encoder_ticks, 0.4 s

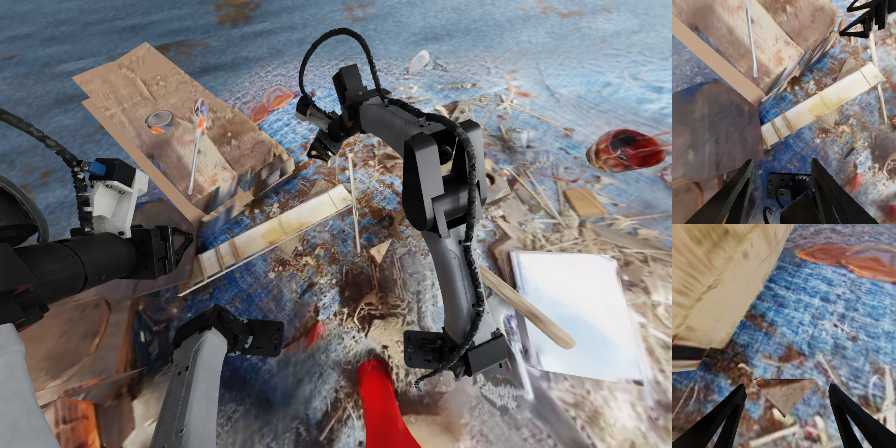R joints 25 146 122 -34 -32 -39, 509 102 32, 19 66 -72, 96 -29 -2, 84. L joints 37 45 61 -81 16 31, 151 286 215, 50 3 -86, 5 -100 -1, 59. Camera 56 1 554, 37 5 -93, 6 -100 -3
2331,3709,3437,1658,1688,1606,84,2475,2556,2744,1131,2234,2399,59

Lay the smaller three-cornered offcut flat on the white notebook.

2345,3737,3452,1683,1701,1621,85,2475,2556,2744,1131,2234,2399,60
